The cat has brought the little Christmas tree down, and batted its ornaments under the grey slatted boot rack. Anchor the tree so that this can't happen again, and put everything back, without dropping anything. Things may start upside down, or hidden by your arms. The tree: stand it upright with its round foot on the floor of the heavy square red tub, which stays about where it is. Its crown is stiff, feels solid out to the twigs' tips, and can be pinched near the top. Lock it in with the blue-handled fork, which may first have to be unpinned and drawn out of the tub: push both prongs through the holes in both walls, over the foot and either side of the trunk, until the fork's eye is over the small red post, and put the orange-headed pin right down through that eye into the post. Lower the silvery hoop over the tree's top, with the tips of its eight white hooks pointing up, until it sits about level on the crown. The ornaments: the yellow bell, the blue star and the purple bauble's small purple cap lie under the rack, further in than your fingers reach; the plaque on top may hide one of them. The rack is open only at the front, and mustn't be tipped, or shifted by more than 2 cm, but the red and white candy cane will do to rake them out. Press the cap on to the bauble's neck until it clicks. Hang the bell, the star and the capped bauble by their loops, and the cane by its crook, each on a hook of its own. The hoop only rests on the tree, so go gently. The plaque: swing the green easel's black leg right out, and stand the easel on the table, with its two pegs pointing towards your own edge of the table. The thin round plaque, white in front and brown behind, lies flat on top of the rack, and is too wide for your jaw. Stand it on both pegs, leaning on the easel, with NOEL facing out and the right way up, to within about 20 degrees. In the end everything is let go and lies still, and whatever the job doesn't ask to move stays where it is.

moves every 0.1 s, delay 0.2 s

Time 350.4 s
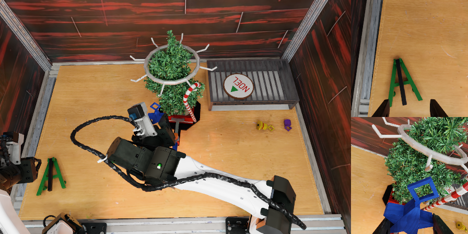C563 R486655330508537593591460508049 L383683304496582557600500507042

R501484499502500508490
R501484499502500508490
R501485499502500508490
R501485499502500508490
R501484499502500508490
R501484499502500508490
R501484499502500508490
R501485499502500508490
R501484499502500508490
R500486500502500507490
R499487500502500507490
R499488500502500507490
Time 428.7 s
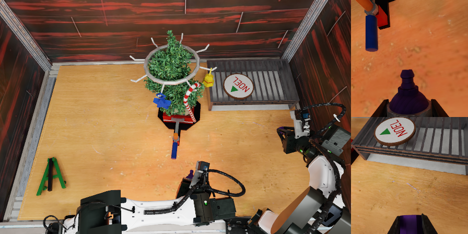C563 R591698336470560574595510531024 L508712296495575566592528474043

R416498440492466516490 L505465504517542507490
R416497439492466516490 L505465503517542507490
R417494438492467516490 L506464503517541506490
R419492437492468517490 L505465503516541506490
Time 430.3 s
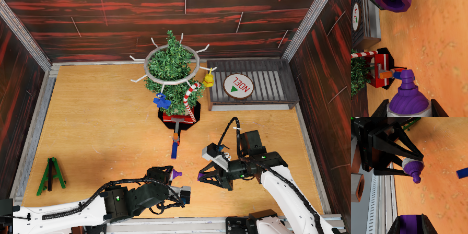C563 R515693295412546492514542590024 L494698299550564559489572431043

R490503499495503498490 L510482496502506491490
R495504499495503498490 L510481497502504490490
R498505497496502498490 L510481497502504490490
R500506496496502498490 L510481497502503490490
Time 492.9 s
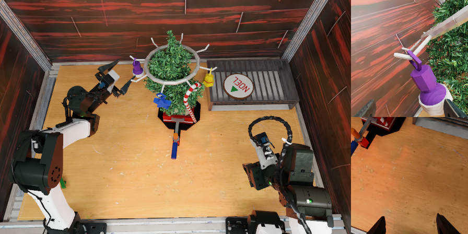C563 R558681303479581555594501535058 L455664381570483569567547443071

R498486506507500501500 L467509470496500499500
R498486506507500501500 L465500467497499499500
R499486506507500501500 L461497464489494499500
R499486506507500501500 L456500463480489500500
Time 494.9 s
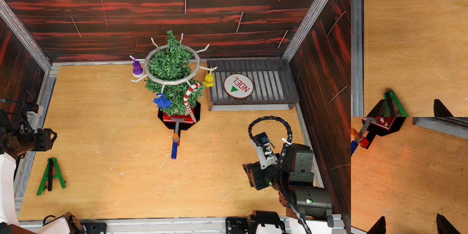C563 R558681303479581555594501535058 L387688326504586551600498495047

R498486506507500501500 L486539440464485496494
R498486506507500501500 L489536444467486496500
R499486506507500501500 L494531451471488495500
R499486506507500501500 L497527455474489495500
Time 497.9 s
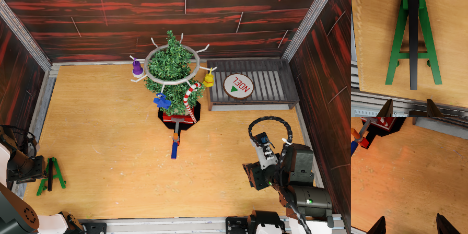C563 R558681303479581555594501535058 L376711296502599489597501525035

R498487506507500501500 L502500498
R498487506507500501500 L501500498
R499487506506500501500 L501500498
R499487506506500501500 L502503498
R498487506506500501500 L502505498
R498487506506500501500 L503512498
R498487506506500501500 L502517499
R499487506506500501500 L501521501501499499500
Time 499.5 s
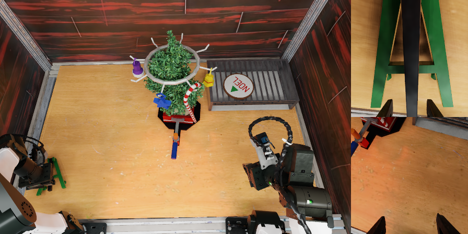C563 R558681303479580556594500535058 L378724293504599486597499525035

R498487506506500501500 L500507505503499499500
R498487506506500501500 L500505504
R498487506506500501500 L501504504
R499487506506500501500 L502502503
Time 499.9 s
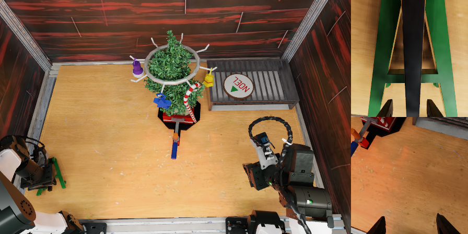C563 R558681303479580556594500535058 L378726294504599487597500526035

R499487506506500501500 L502502503
R499487506506500501500 L502501503
R498487506506500501500 L502501503
R498487506506500501500 L502501503
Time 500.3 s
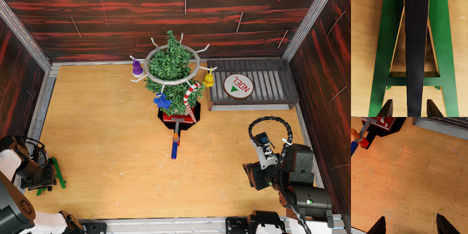C563 R558681303479580556594500535058 L378727294503599488597500526035

R498487506506500501500 L502501503
R499487506506500501500 L502501503
R499487506506500501500 L502501502
R499489506506500501500 L501500502
R498490505505500501500
R498491504505500501500
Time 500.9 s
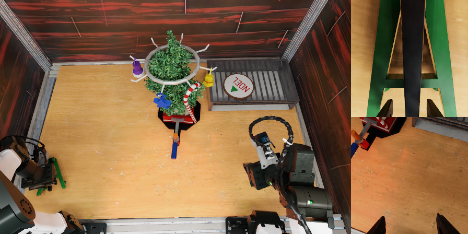C563 R558680303479580556594500535058 L378727294505599489597498526035

R498491504505500501500
R499491504505500501500
R499491504505500501500
R499491504504500501500
R498491504504500501500
R498491504505500501500
R498491504505500501500
R499491504504500501500
R499492504504500501500
R499492504504500501500
R498492504504500501500
R498492504504499501500
R498492504504500501500
R498492504504500501500
R498492504504500501500 L500500500500500500466
R499492504504500501500 L500500500500500500466
R499492504504500501500 L500500500500500500486
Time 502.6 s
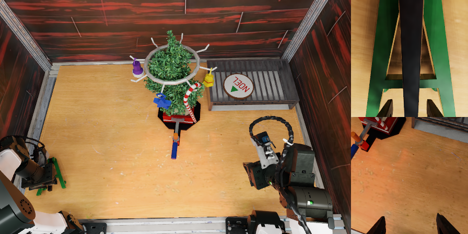C563 R558680303479579557594500535058 L378727294505599489596498526025

R499492504504500501500 L500500500500500500489
R498492504504499501500 L500500500500500500489
R498492504504499501500 L500500500500500500489
R498492503504499501500
R498493503504499501500
R498493503504499501500
R498493503504499501500
R499493503504500501500
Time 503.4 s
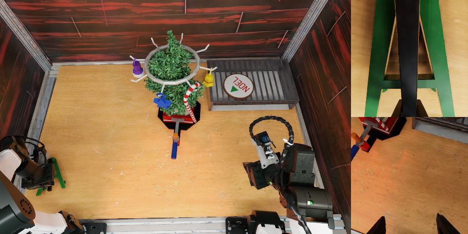C563 R558679304478579558594500535058 L378727295505599489596498526012

R499493503503500500500
R499493502503500500500
R499494502503500500500
R500494502503500500500
R500494502503500500500
R500494502503500500500
R499494502503500500500
R499494502503500500500
R500495502
R500495502
R500495502
R500495502
R500495502
R500495502
R500496502
R500498501
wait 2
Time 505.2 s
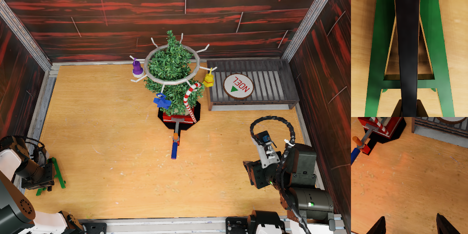C563 R558678304478577560594499535058 L378727295505599489596498526012

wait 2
L500493500
L500485500
L500467500
L500450501
L505443501503502500490
L514445498504504497490
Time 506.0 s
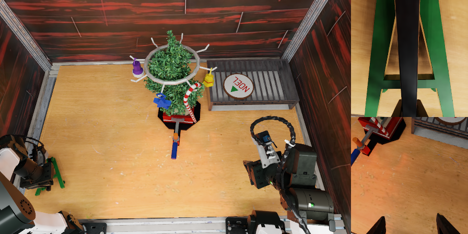C563 R558678304478577560594499535058 L378721295505599489596498526012

L531460495507510492490
L543471497510516488490
L556482502516522484490
L564490506520526481490
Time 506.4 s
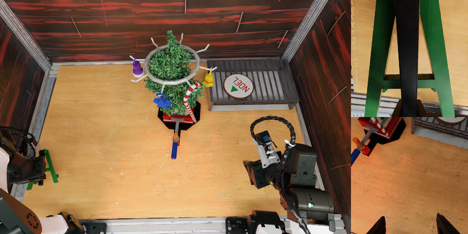C563 R558678304478577560594499535058 L380708296506600496597495522012

R493501501501496502500 L570497507522528479490
R485501502503492504500 L570497510525529478490
R468502504506482509500 L569496514528529478490
R454505505508474513500 L568494517530529478490
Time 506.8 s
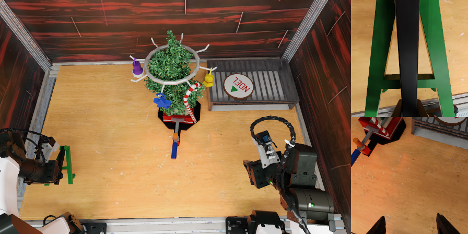C563 R557677305477576561593499537058 L401706298526596510596475491012

R444506507510468516507 L569492519531529478490
R440502508513464518507 L569491519531529478490
R438498508515463519507 L568490520532528477490
R438496509516463519500 L567488520532527476490
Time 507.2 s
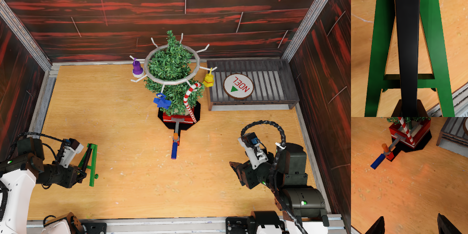C563 R544680306455568557582508556062 L419707300546586520585464461012

R437495509517462519505 L567486521533527476490
R438494508518463520500 L567483522534527475490
R442492508518465519500 L568481523534527475490
R445490506519467519500 L567480523533526474490
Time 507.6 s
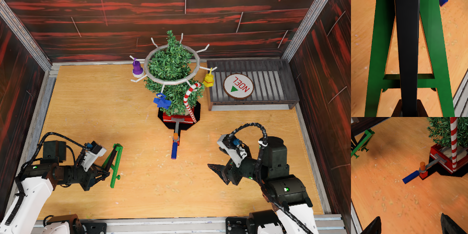C563 R526682308425552541555514582069 L440709302568570521561462430012

R452488505518470518500 L564479522533525474490
R458489503518473517500 L561477521533524474490
R467488500516478514500 L555473519532522476490
R472490498514481512500 L550471517530520477490
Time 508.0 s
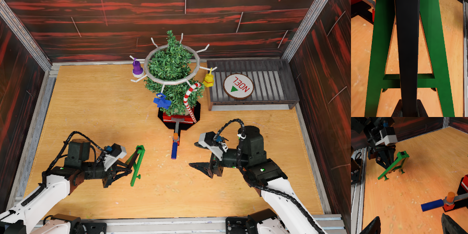C563 R509683311408535519525512596070 L459711306585550514533470410012

R479492497511484510500 L541470514528517480490
R483495497508487508500 L535471510525515482490
R489496497506491506500 L528471509522513485490
R492496497505493504500 L524472508519511486490
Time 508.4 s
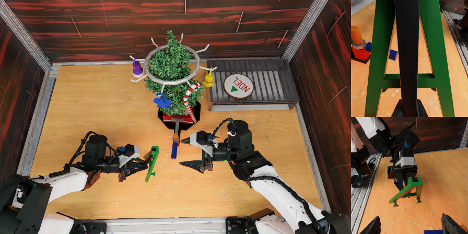C563 R500681312403523506507504600070 L473711309594535506512483402012

R496497497503495502500 L518475506515508489490
R497500497501497501500 L513479503512507491490
R498500497 L509481501510505493490
R498500498 L507483502508504494490
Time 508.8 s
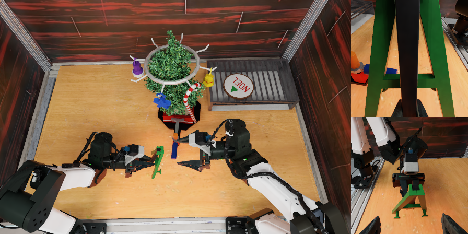C563 R498680311402519502502500600070 L478708311596527502504494400012

R498501498 L506485501507504495490
R498501498 L506486500506504495490
R498502498 L506487500506504496490
R498502498 L506487500506503496490
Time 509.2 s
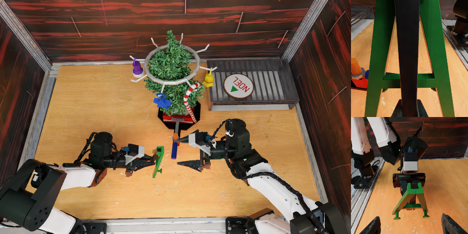C563 R498679311402518502502499600070 L479707311597525502503496400012

R498502498 L506487500506503496490
R498502497 L506487500505503496490
R498502497 L505487501505503496490
R499502498 L505488501505503496490
R499502499 L505488501505503496490
R499502499 L505488501505503496490
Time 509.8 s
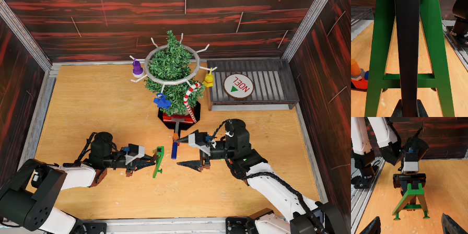C563 R498679311402518501501499600070 L479706311597524501502496400012

R499502499 L505487501506503496490
R499502499 L505487501506503496490
R499502499 L505487501506503496490
R499502499 L505487501506503496490
L505487501506503496490
L505489500505503496490
L503491500503502497490
L502495499
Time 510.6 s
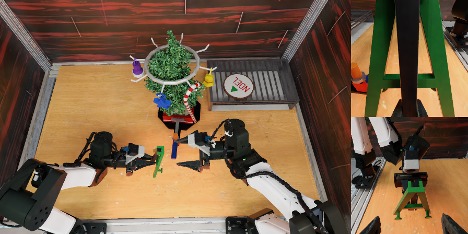C563 R498680311402518500500499600070 L480705312597523501501499400012

L501498500
hold
hold
hold
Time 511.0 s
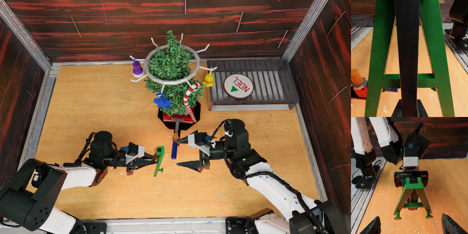C563 R498680311402518500500500600070 L480703312598521500500501400012

hold
R497500500
R494501500
R486502502
R481503504
R478503507500502500500
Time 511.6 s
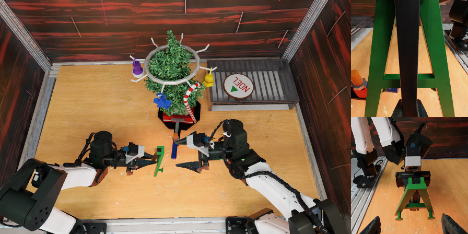C563 R496681309402518498497499600070 L481703311598521500500501400012

R478501510501503500500
R480498511501504500500
R481498511501504501500
R485498510501504501500
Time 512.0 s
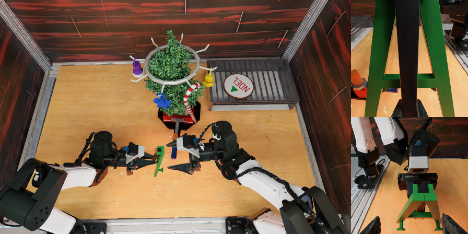C563 R489683309402519495495500600070 L481703312598521500500501400012

R487499510501504501500
R490497509501505500500
R492496508501504501500
R495496508501504501500
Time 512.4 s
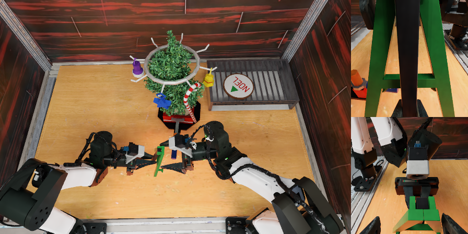C563 R484684310402520495494500600070 L481703312598521500500501400012

R497498508500504500500
R498498507500504500500
R498497507500504500500
R499498506500503500500
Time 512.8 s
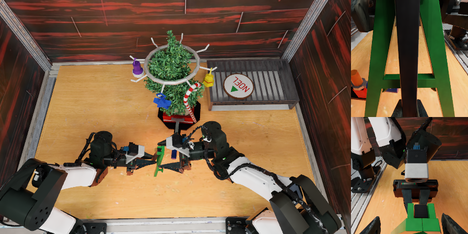C563 R482683310402519495495499600070 L481703312598521500500501400012

R500498506499503500500
R500499506499503500500
R500499505499503500500
R500499505499503500500
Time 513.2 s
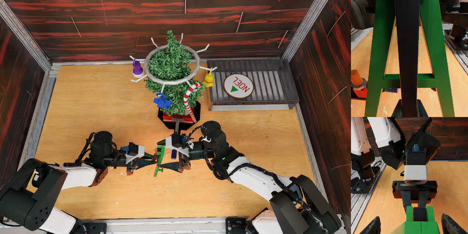C563 R482683310402519496495499600070 L481703312598521500500501400012

R500499505499503500500
R500499505499503500500
R500499505499503500500
R500499505
R500499504
R500499503
R500499502
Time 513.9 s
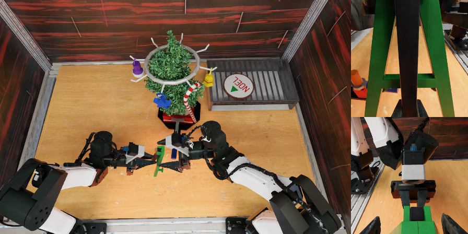C563 R482683311402520497497500600070 L481703312598521500500501400012

R500499502
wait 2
R500499501501500500460
R500499501501500500460
R500500501501501500460
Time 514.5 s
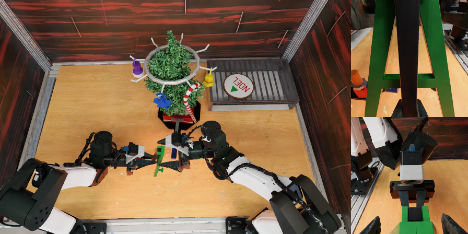C563 R482683311402520498498500600061 L481703311598521500500501400012

R500500499500500500460
R500500499500500500460
R500500499500500500460
hold
